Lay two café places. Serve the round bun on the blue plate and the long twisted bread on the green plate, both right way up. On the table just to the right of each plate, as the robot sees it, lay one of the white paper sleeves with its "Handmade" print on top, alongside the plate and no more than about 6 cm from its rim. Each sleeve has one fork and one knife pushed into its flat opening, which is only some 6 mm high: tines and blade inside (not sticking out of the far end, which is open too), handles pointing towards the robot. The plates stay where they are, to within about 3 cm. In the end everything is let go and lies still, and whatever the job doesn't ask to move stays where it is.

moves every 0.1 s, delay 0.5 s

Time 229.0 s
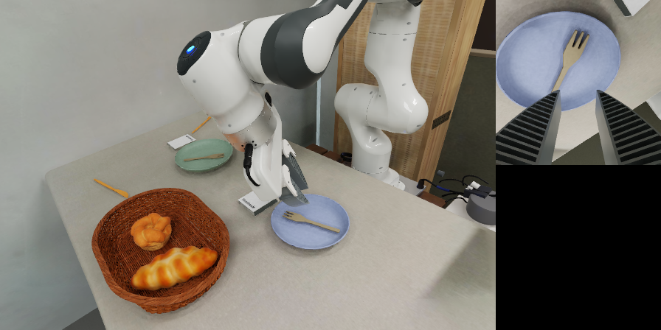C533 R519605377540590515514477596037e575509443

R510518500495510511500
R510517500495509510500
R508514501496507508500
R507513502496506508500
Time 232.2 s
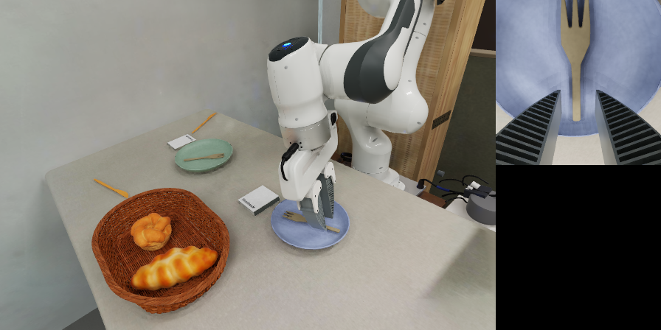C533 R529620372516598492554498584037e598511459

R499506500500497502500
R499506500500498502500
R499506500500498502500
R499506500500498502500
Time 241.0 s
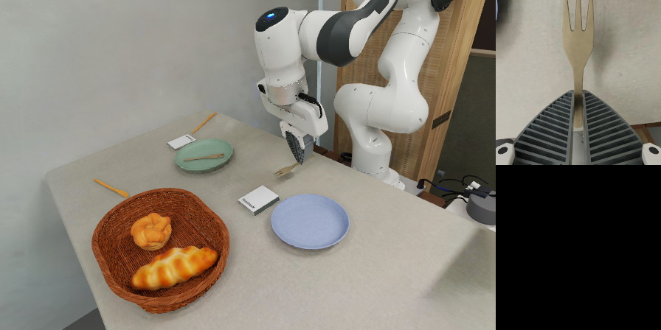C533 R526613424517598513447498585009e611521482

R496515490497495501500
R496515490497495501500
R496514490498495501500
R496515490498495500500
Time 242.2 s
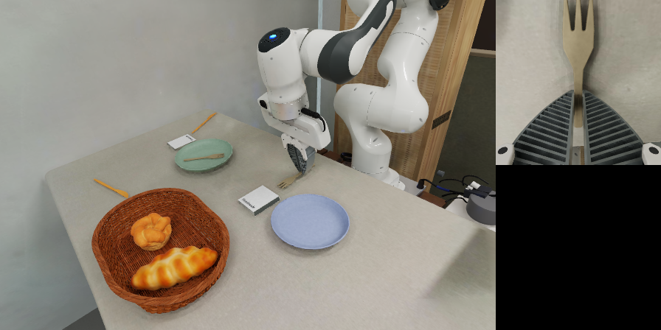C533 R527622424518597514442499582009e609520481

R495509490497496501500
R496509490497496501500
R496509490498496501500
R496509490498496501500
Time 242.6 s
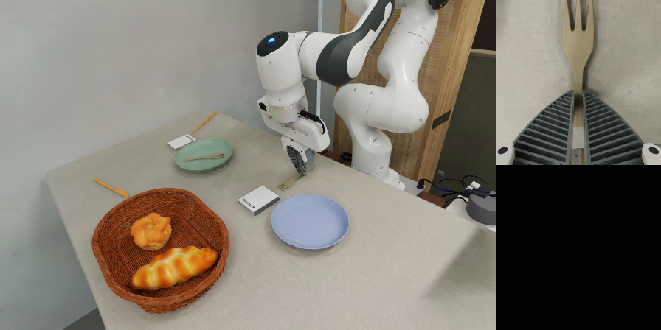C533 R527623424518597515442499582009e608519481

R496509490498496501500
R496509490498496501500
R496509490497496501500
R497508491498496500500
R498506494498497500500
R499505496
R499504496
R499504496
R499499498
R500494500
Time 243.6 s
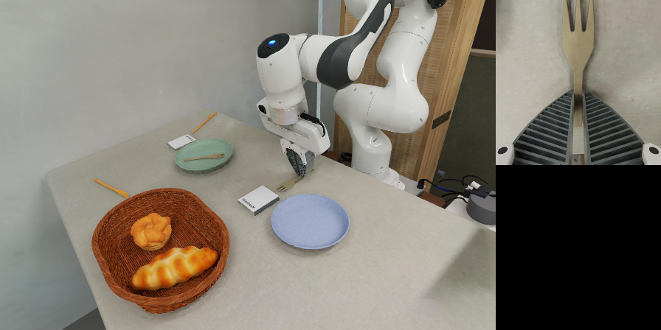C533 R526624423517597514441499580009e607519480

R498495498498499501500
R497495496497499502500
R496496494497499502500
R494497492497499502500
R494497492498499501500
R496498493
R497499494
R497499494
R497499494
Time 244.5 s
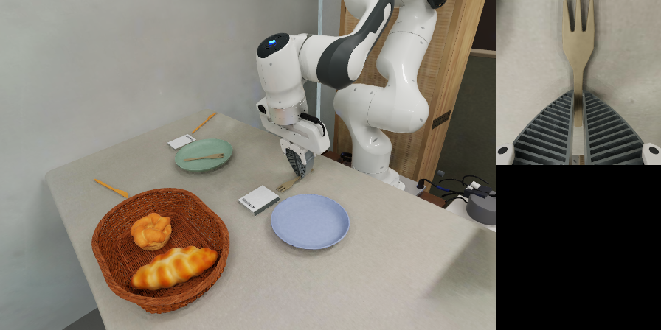C533 R526624422517598514440499580009e607519480

R497499494
R497498495
R497498495
R498498496
R498499496
R498499496
R498499496
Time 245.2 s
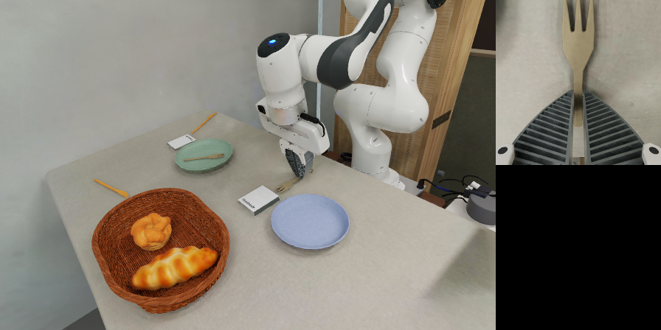C533 R525624422516598513440499580009e607519480

R499499496
R499499496
R499499497
R499499497
R499499497
R500499497
R500499497
R500499497
R500499497
R500499497
R500499498
R500499498
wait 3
R501500499
R501500499
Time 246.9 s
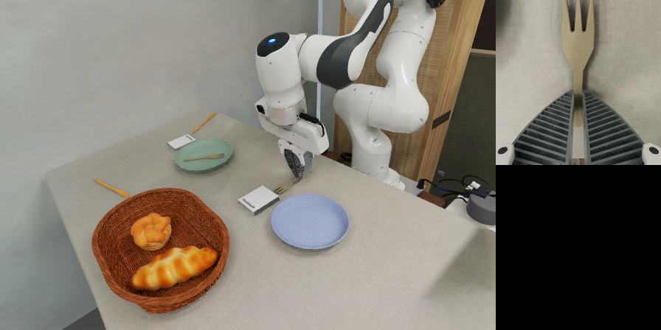C533 R524623421515598513439499580009e606519480

R501500499
hold
R499500498
R497500497
R496500496
R495501496
R494501495
R494501495
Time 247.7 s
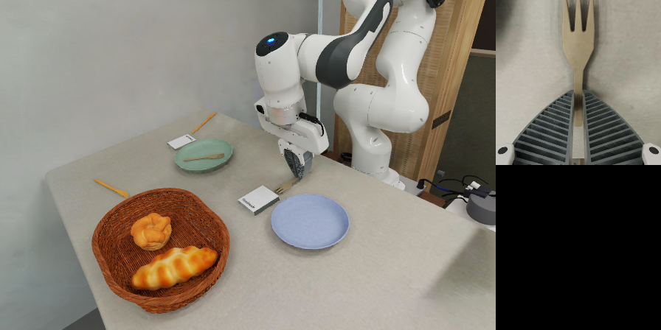C533 R524623421516598512439500580009e606518480

R494501495
R494501496
R494501496
R494501496
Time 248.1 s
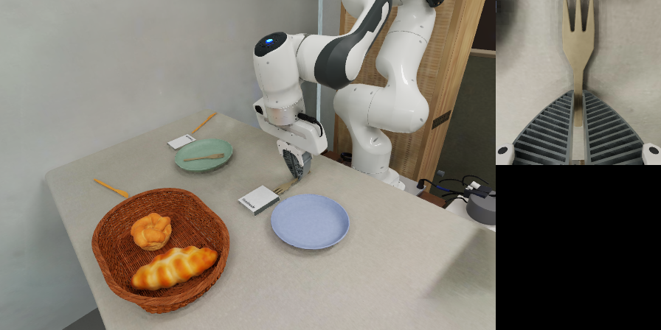C533 R523623420516598512439500580009e605518479

R494501495
R495500495
R496500497
R498500498
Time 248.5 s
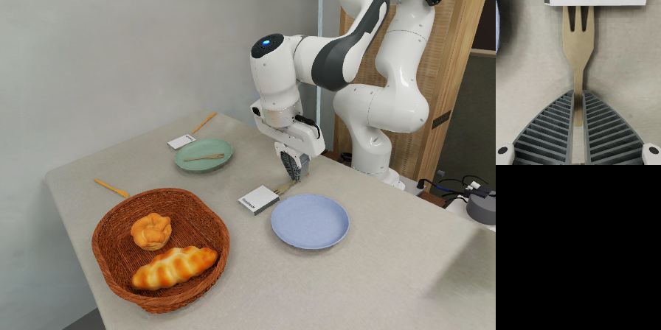C533 R522623418516598512439500580009e603516478

hold
hold
hold
hold
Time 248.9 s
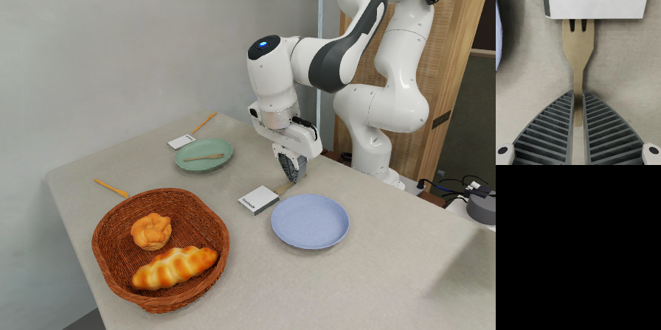C533 R520624417516598512439500580009e601515476

R498500498
R496500497500500499500
R493500495
R491500494
R490500493
R490500493
R490500493
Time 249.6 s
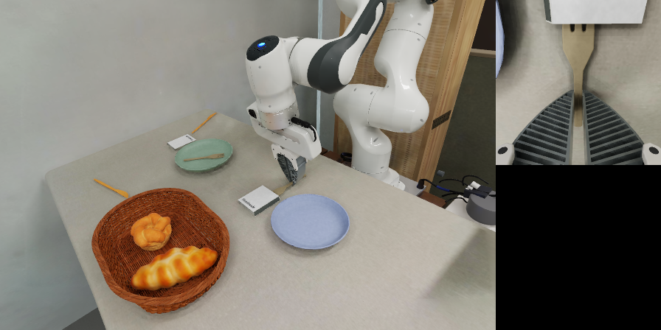C533 R520624416516598512439500580009e600515475

R490500493
R490500493
R490500493
R490500493
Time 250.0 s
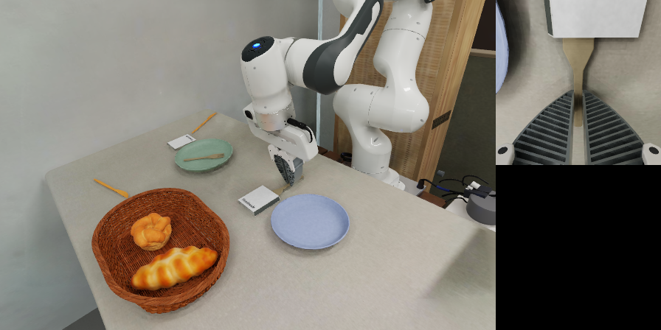C533 R517623415516598512439501580009e598514473

R490500493
R491500493
R491500493
R493500495
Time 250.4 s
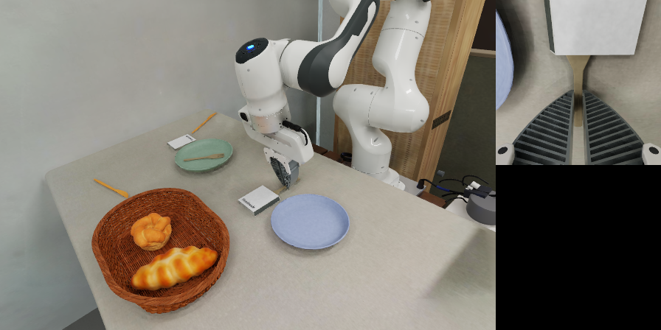C533 R514623413517598512439500580009e594512471

R493500495
R493500495
R494500496
R496500497
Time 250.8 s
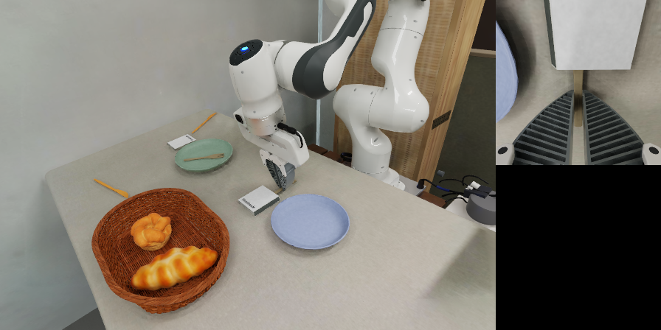C533 R512623411517598512439500580009e592511468

R498500499
hold
hold
hold
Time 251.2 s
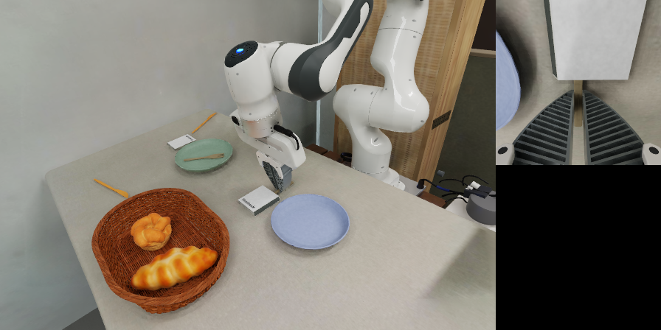C533 R510623409517598512439500580009e590511466

hold
R500500500501499500514
R500500500501499500508
hold
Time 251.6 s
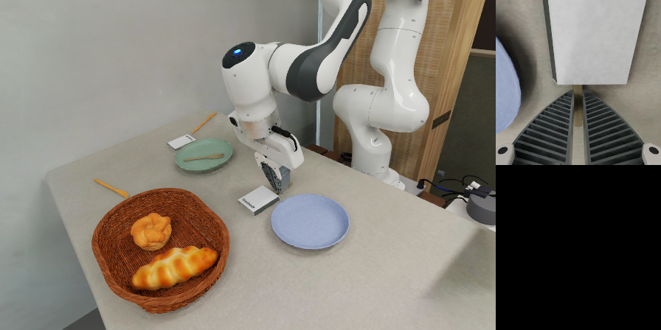C533 R509623409517598513439500580009e589510465

hold
hold
hold
hold
R500485502500498500500
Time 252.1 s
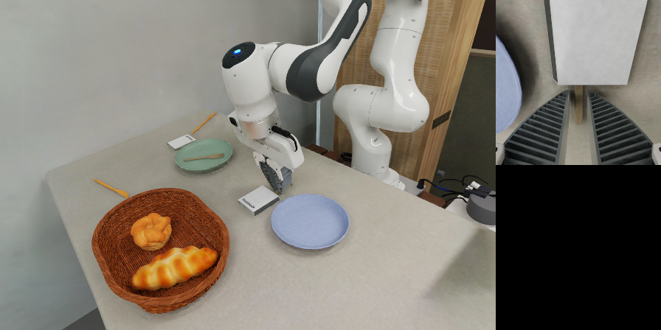C533 R509623408517598513439500579018e588510465

R499470502500497500500
R497460505498489499518
R496456508497482499518
R493462513495477499510
R490469518495475499500
R486480523496474499500
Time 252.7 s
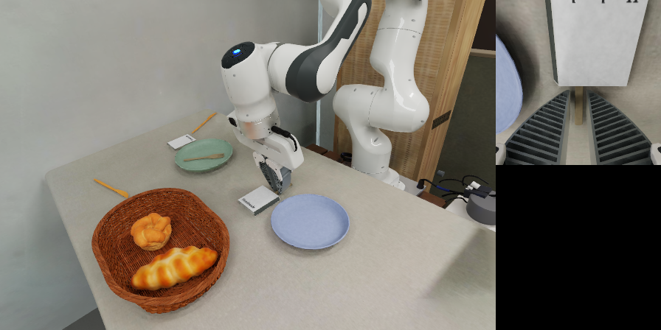C533 R508622408517598513438500579018e588510465

R482487525496473499500
R480493526497473499500
R479495526497473499500
R477497525497473500500
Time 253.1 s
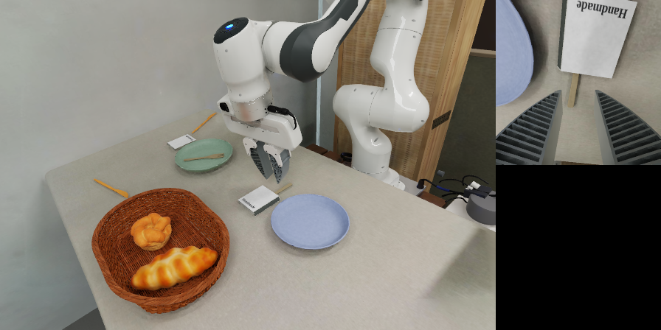C533 R505612408515598511426504567035e589511467

R475497524496472500500
R472498523496472501500
R470499521496472501500
R469500521497473502500
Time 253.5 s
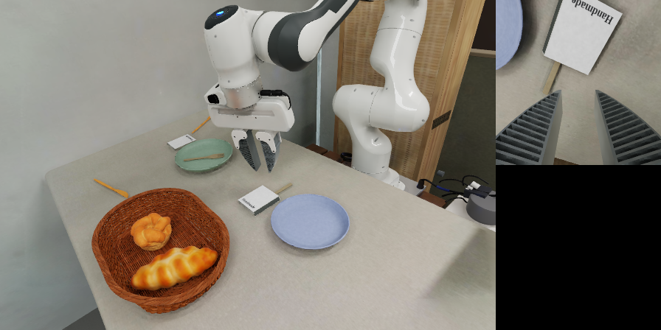C533 R499608415513599510410508544035e589511469

R468500520497473502500
R468500520497472502500
R468500520497472502500
R467500520497472502500
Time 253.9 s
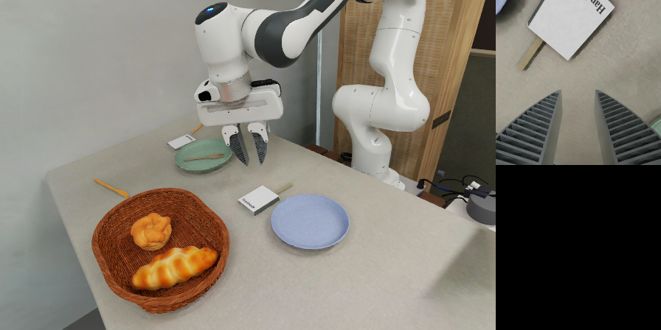C533 R492608422512599508402510517035e587512471

R467500520497472502500
R467500520498472502500
R468500521498473502500
R468500521498473503500
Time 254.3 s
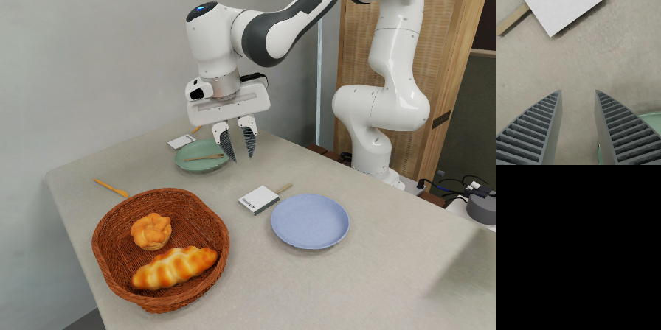C533 R484608428509599507401510488035e585512472

R467499521498472503500
R467499521498472503500
R468499520499472503500
R468500520499472503500
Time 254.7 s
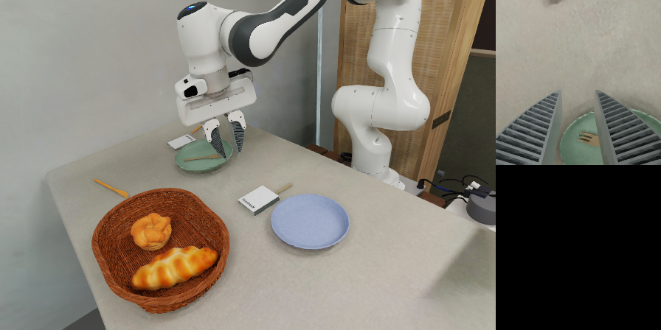C533 R475608434506600505408508461035e581512472

R468500520499472503500
R467500521499472503500
R468500521499473502500
R468501519499473502500
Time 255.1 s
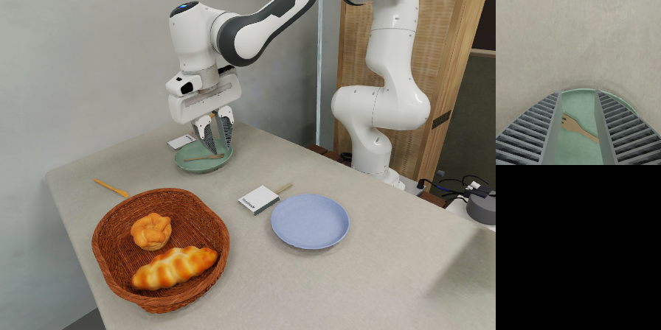C533 R467608441503600504423505437035e578512471

R469502517498473502500
R471505515498473502500
R474508513499474502500
R481508508499481502500
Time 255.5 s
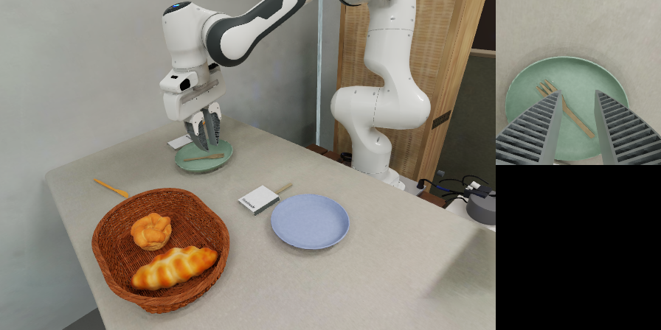C533 R458608448500600503444503417035e574512470

R485510505499484502500
R488511503499486502500
R490512503499486502500
R492511503498488501500
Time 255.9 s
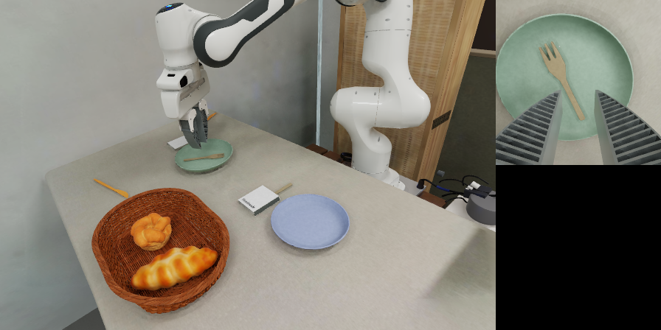C533 R450608454498600502470501405035e569512467

R495510501498492501500
R496510500498493501500
R496510500498493501500
R496512499498493501500
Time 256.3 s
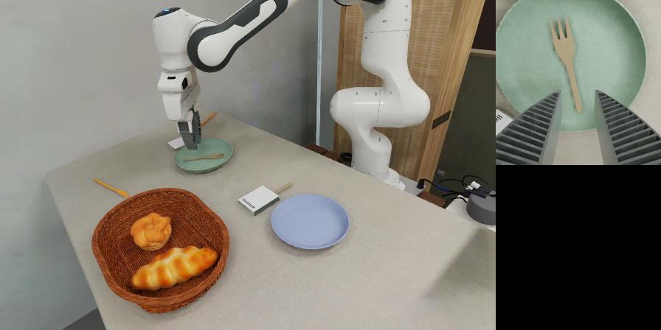C533 R446611456496600502487502401035e566511464

R497513499498493501500
R499512499498495500500
R500510498498497500500
R501508497
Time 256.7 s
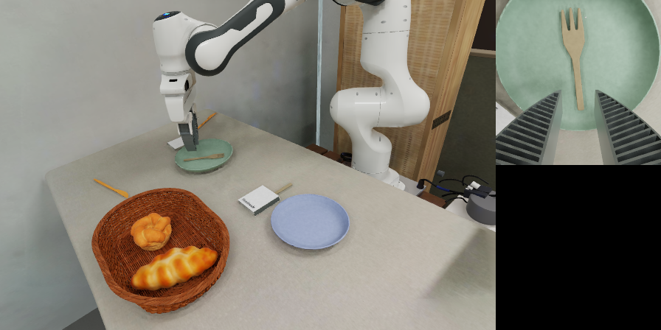C533 R444613458495600502497502400035e565511463

R501507497
R501507496
R501507496497500500500
R501507497497501500500
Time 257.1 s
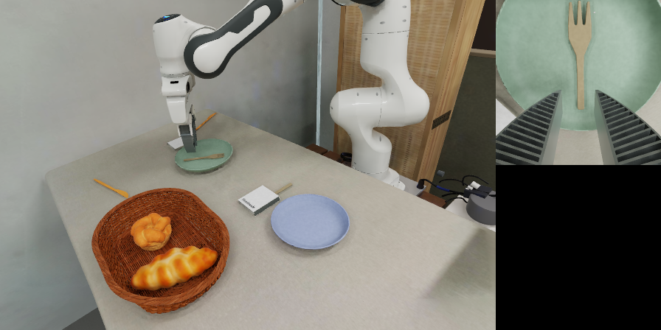C533 R443614459494600502504502400035e564511461

R501506497497501500500
R501506497
R501505497
R501505497
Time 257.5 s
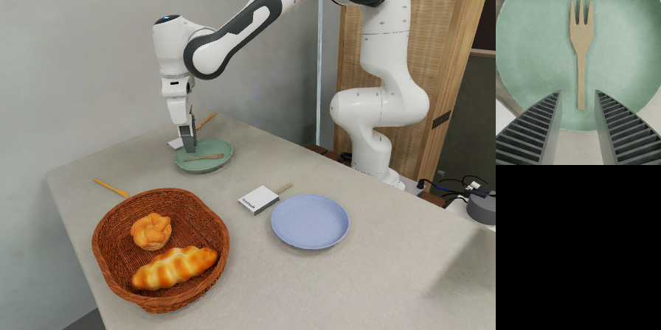C533 R443614459494600502505503400035e563511461

R501505497
R501505497
R501505497
R501505497
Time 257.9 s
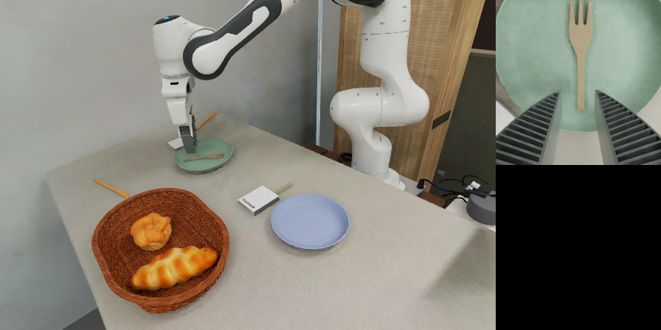C533 R443615458494600502504502400035e563511460

R502505498
R502504498
R501503498
R501502499
R501502499
R501502499
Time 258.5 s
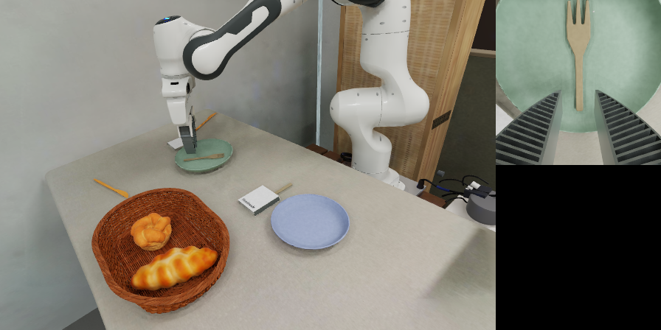C533 R443615458494600500504501400035e563511460

R501508499
R501512499
R501515499
R501515500
R501512500
R500510501
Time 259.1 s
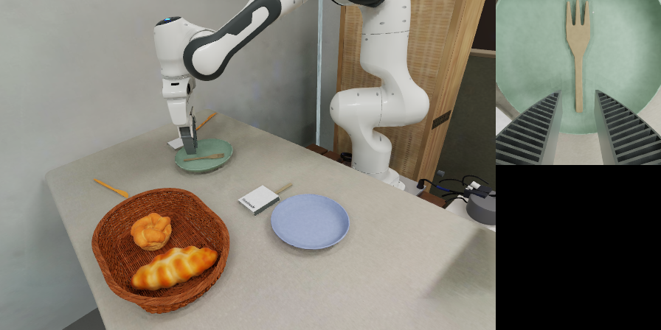C533 R443616458494600500504500400035e563511460

R500510501
R500508500
R501508500
R501507499
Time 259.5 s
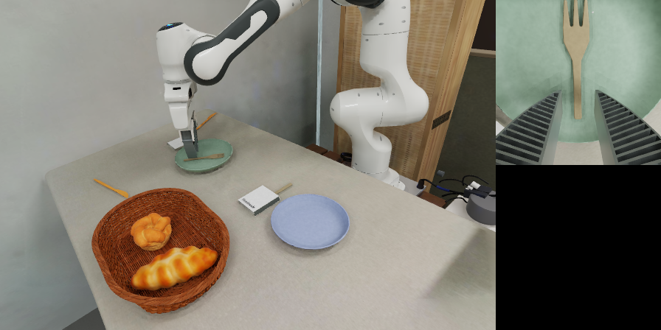C533 R443619458494600499504499400035e562511459

R501506500
R501504500
R501503500
R501502500
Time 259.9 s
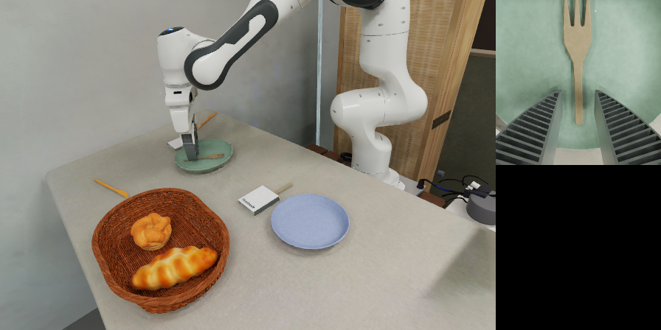C533 R443622458494600499504500400035e561512458

R501502500
R501502500
R501502500
R501502500
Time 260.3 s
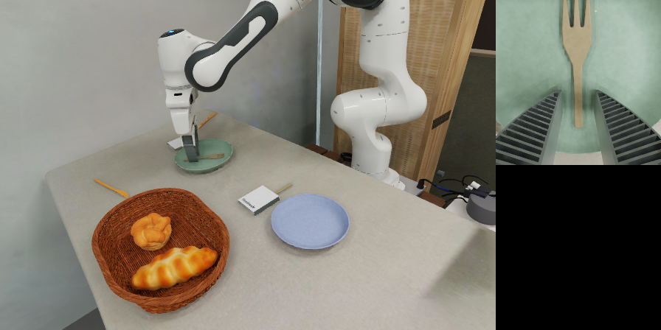C533 R443623458494600499504499400035e561512458

R501502500
hold
R500501500500500500495
R500500500500500500495
R500500500500500500491
R500500500500500500491
R500500500500500500491
R500500500500500500491
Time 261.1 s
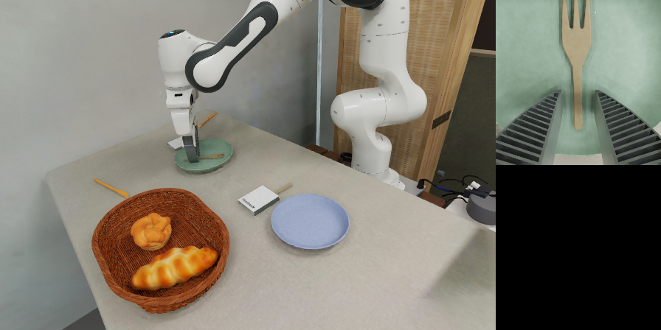C533 R443623458494600499504500400034e561512458

R500500500500500500491
R500500499500500500491
R500501499500500500493
R500501499499500500495
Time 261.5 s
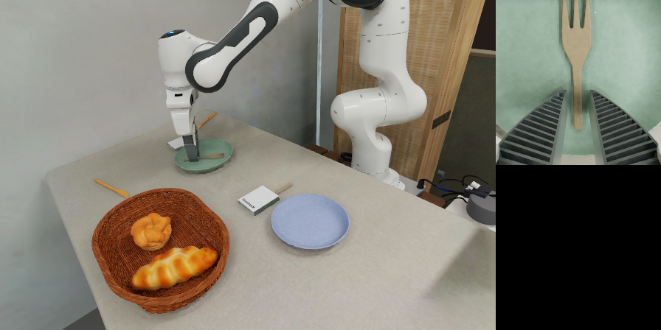C533 R443623458494600500504500400023e561512458

R500501499499501500495
R501500499499501500495
R501500499499501500495
R501490499499501500506
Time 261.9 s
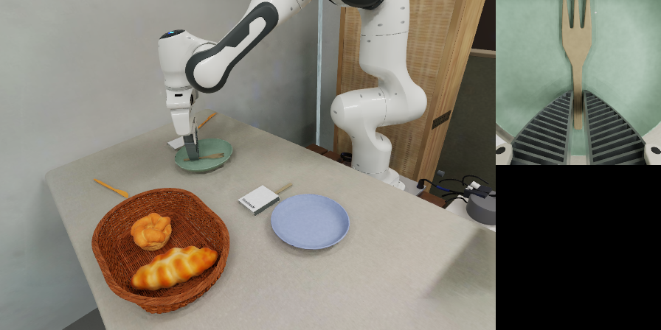C533 R443623458494600500505500400010e561512458

R500479500
R501472500
R502468501
R504475501
